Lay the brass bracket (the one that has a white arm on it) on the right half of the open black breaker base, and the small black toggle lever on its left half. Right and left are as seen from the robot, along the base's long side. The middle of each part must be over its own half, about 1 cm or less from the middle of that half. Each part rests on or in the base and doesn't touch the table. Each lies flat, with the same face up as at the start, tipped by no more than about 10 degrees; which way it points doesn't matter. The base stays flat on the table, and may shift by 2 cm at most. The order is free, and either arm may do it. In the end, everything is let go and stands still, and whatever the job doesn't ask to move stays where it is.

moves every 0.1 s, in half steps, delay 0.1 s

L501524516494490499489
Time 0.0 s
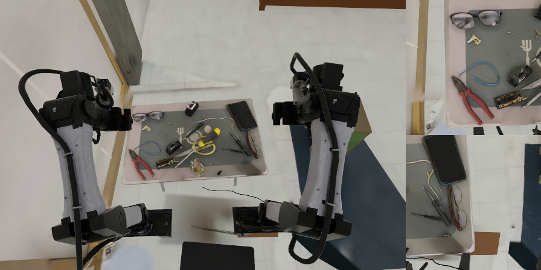C562 R566647343499588548600501502092 L429649339500589546600498503092

L500550533488480500489
L498554535487478498494
L494560536484470499487
L495560540486466499487
L495558540487466498494
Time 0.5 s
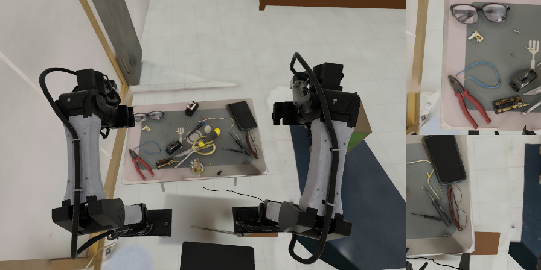C562 R566647343499588548600501502092 L429658345498592539599498512072

L495564540486464499487
L495566542486462499487
L495560542486464499494
L495564542485462497487
L496564545487462496487
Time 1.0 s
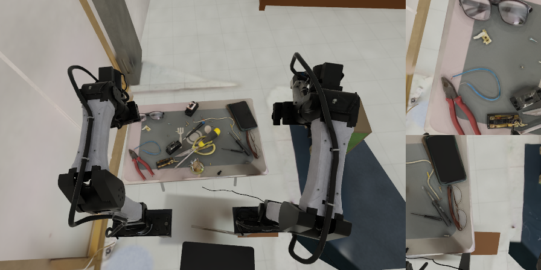C562 R566647343499588548600501502092 L430672353493596526595499531054

L498552545491466496493
L497552549491464496489
L496548558493464495489
L498540557497466496495
L500546555495466495500
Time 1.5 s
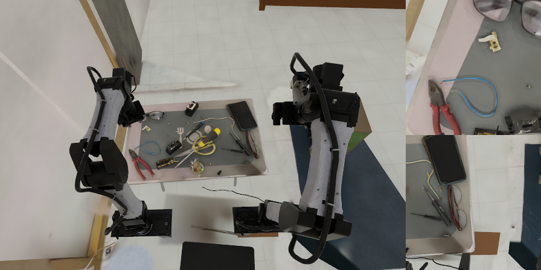C562 R566647343499588548600501502092 L429687360493599511587501550035

L502550557495464495500
L502546555497466492500
L505552548496466491500
L506548546498468490500
L506542544498470490500
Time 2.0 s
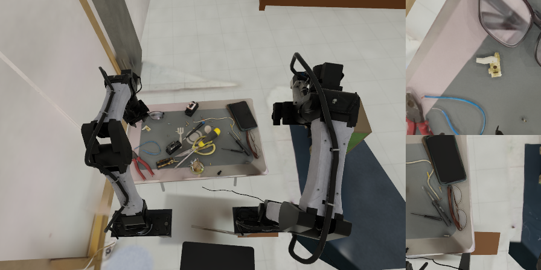C562 R566647343499588548600501502092 L429698367494600502577504564035

L505536538500474490500
L505528530503482493500
L504522524505486495500
L502518520505490495500
L501520514501492496500
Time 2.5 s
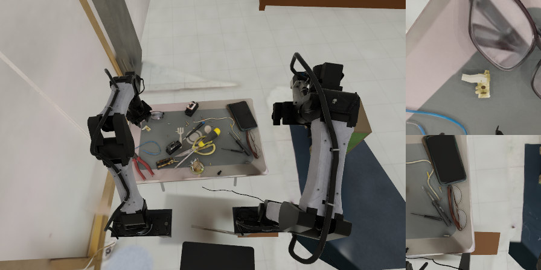C562 R566647343499588548600501502092 L430707372498600499568502573035

L501524508499492496500
L499526508499492496500
L499526506499494496500
L500528502499494496500
L500524500497494496500
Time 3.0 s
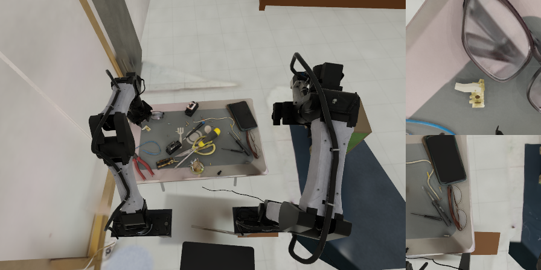C562 R566647343499588548600501502092 L430709374498600500567501574035

L500518498497494496500
L498512500498494498500
L498510500
L498510500
L498510500
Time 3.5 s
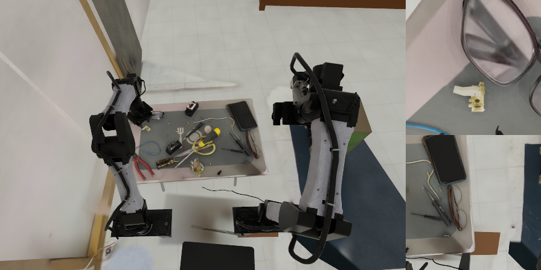C562 R566647343499588548600501502092 L430711374499600499566501575035

L498508500
L498504500
hold
hold
hold
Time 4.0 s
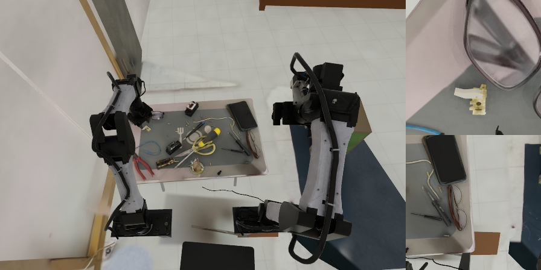C562 R566647343499588548600501502092 L430712373499600498565502576035

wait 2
L508516499
L515526495
L519530491
L517528491
L513524496
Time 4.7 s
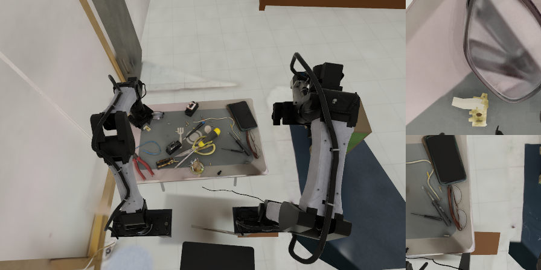C562 R566647343499588548600501502092 L430716373499600499564501577035

L513522496
L513522496
L513520496
L513520496
L513520496
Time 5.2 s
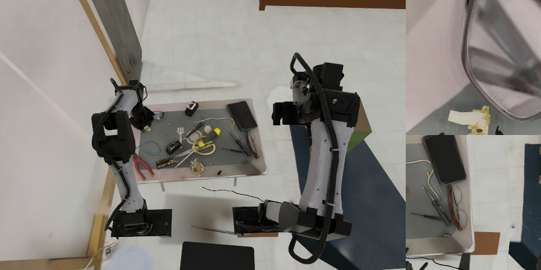C562 R566647343499588548600501502092 L430720373499600500563501577035

L513516496
L513510496
L514504497
L514502497
L514502497
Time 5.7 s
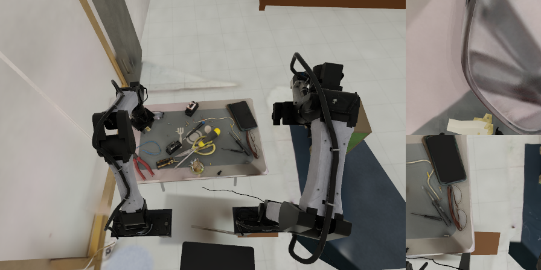C562 R566647343499588548600501502092 L431722373499600499563501577035

L510502498
L506502499
hold
hold
hold
L500500500500500498474
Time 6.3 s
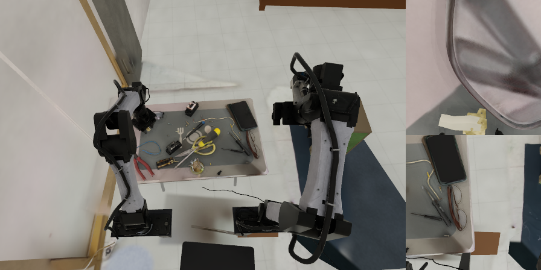C562 R566647343499588548600501502092 L432722373499600499564501577035

L500500500500500498474
L500500500500500500488
L498500500500500500495
hold
hold
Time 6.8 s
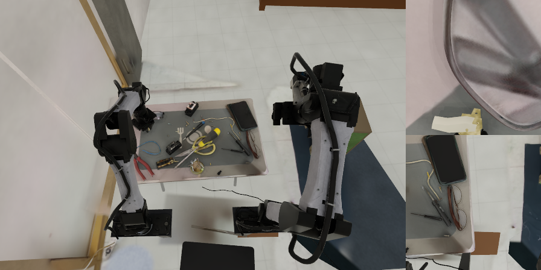C562 R566647343499588548600501502092 L432722373500600499564501577013

L498498500500500500504
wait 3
R480522493494508501490 L498492509504500501500
R461542485490514500490 L497484519508500501500
R460544483490518500494 L498482521508500501500
R464542482492528499486 L498458521508504501500
R464544482491532498487 L500436520508506501500
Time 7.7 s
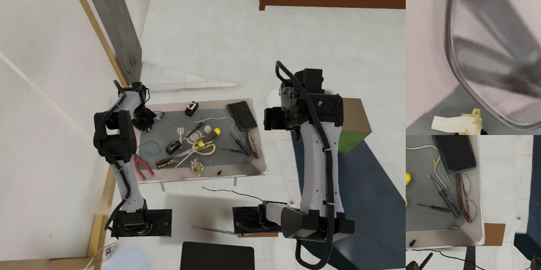C562 R559654340498591541600502501079 L432722373500600499564501577013

R456552480487534498494 L500418520508508501500
R475534488494530499500 L498432521510506500500
R475534488494534499486 L507426507512514500500
R469542487494534499486 L519418484510522500500
R456554482490534502493 L526400473512530500500
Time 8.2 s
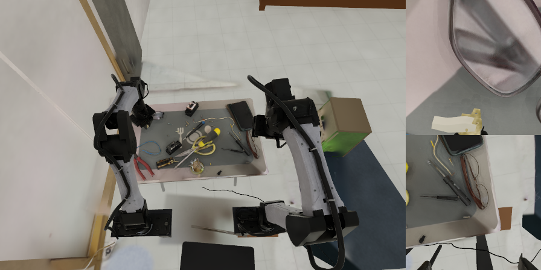C562 R549664336503595532599501489060 L432715373500600497567503574013

R474538491494530501500 L523412484514524501500
R472538491494532501487 L531436468510526500500
R464548490492532501487 L539460446504528501500
R450562485488532502493 L548466428504532499500
R468544492492528499500 L536460453508526501500
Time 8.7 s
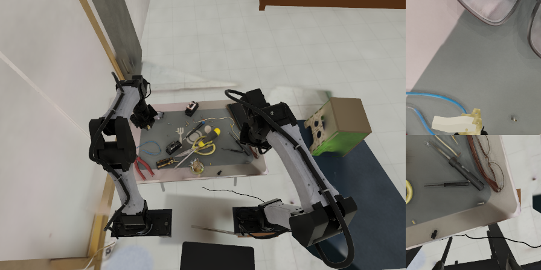C562 R540674332505597523597501476044 L438706364500600497577502563013

R468542492494530501488 L533462459510526500500
R460546491494530501488 L536470451510526500500
R450560485488532502494 L545476435508530501500
R466546490492526501500 L535474457510524500500
R465546488493528505500 L533474459510524498500
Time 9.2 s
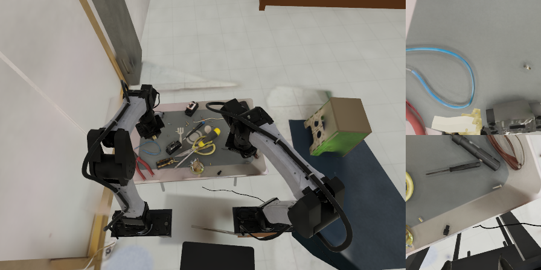C562 R531684329507599514593499463033 L447704352500600496587502550013

R454550484491528508500 L536480451508526499500
R443564478485530509500 L545482435506530499500
R458548481487524506500 L535478457510524500500
R462550483489526508500 L531488460510524498500
R463552486491524508500 L531496458510524498500
